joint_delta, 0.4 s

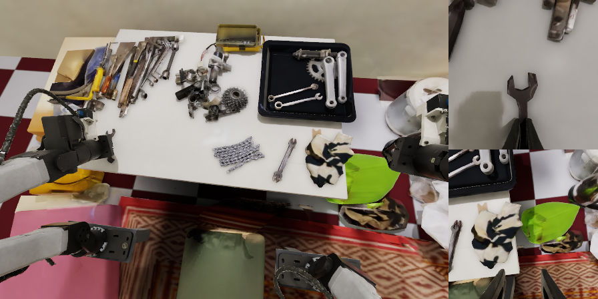R joints -27 75 64 -56 -8 -18, 277 -413 174, 42 -5 -90, -12 -99 0, 38. L joints 9 80 26 -6 -4 -6, 287 356 14, 49 15 -86, 28 -96 0, 9. Camera 102 -84 618, 32 9 -94, 12 -99 -6

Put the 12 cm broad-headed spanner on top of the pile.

R500500500500500500501 L501461531423508503491
